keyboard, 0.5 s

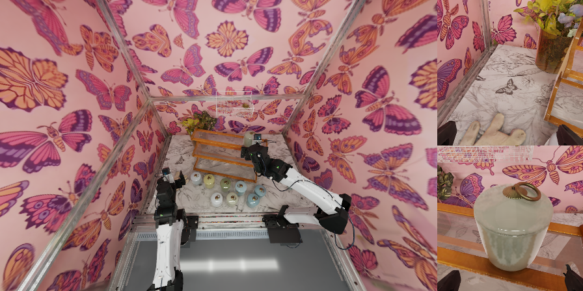R 184 556 441, 0 37 93, 100 -1 0, 94. L -281 673 329, -22 30 93, 97 0 22, 93. Camera 893, -1 77 63, 100 1 0

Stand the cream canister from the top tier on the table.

R> a2 f1 q1 L> a11 r3 w1 i1 q2
